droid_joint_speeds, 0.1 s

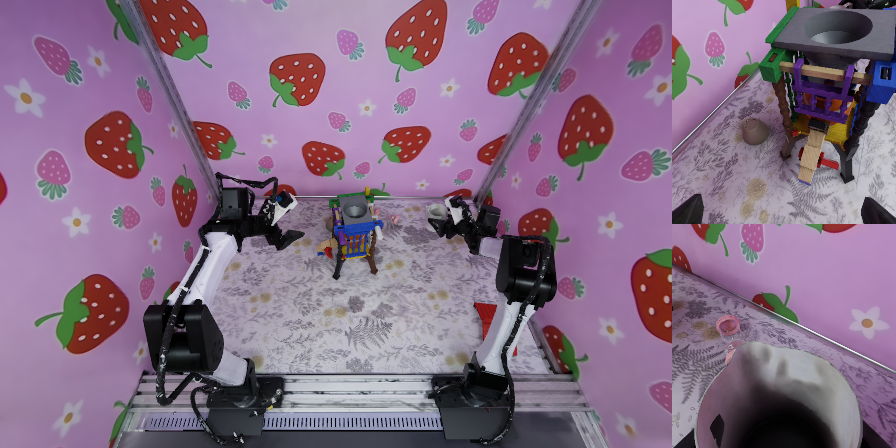R joints -15 121 71 24 -48 -22, 543 -318 123, 78 55 -29, 59 -80 5, 70. L joints 0 86 76 -33 44 45, 396 186 267, 51 -71 -49, -85 -50 -15, 94. Camera -124 55 882, 64 0 -77, 0 -100 -1

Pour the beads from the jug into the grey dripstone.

[-0.03, 0.22, -0.06, 0.47, 0.01, 0.19, 0.69, 0.00, 0.00, 0.00, 0.00, 0.00, 0.00, 0.00]
